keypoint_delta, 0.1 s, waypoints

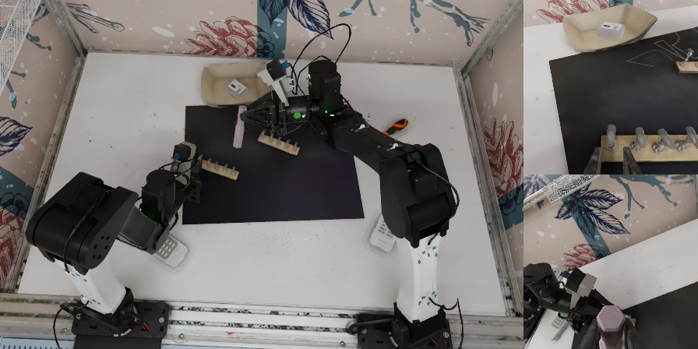R -22 704 468, -99 11 -5, 1 44 90, 19. L -149 851 413, 32 40 86, 94 0 -35, 18. Camera 891, 2 91 42, 100 -2 0

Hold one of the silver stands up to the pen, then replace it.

R501501500499505512499493488 L518513478502506495493506498
